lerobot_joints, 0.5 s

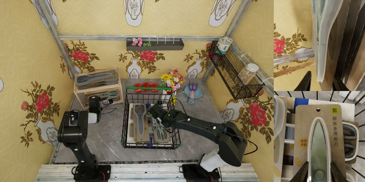R joints 50 89 62 -40 23 41, 279 -87 107, 52 1 -86, 5 -100 2, 38. L joints 1 103 41 36 -11 85, 461 352 84, 88 22 -43, -42 -10 -90, 35. Camera -127 57 884, 64 0 -77, -1 -100 0
{"right_j1.pos": 49.5, "right_j2.pos": 89.1, "right_j3.pos": 61.9, "right_j4.pos": -40.4, "right_j5.pos": 22.8, "right_j6.pos": 40.9, "right_grip.pos": 42, "left_j1.pos": 1.3, "left_j2.pos": 102.5, "left_j3.pos": 40.9, "left_j4.pos": 35.9, "left_j5.pos": -10.9, "left_j6.pos": 84.7, "left_grip.pos": 39}

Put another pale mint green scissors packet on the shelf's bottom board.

{"right_j1.pos": 48.8, "right_j2.pos": 88.9, "right_j3.pos": 74.2, "right_j4.pos": -50.4, "right_j5.pos": 17.8, "right_j6.pos": 30.9, "right_grip.pos": 0, "left_j1.pos": 0.4, "left_j2.pos": 90.2, "left_j3.pos": 31.0, "left_j4.pos": 31.8, "left_j5.pos": -6.9, "left_j6.pos": 86.0, "left_grip.pos": 40}
